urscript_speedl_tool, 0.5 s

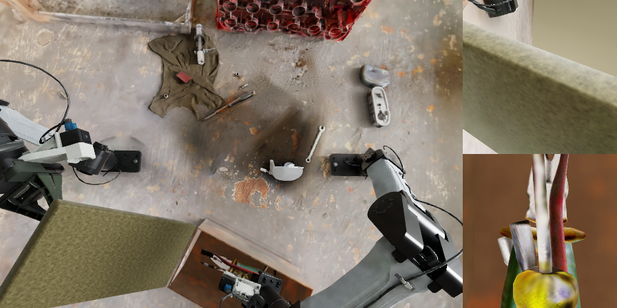R 38 635 -243, -35 94 5, 38 9 92, 30. L -269 339 -43, 68 6 -73, 4 -100 -4, 0. Camera 715, -2 99 16, 100 2 0

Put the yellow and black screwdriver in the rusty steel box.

speedl(in_tool([-0.015, 0.005, 0.042, 0.00, 0.01, -0.01]), a=5) # right
rq_move(255) # right
speedl(in_tool([0.000, 0.000, 0.000, 0.00, 0.00, 0.00]), a=5) # left
rq_move(255) # left
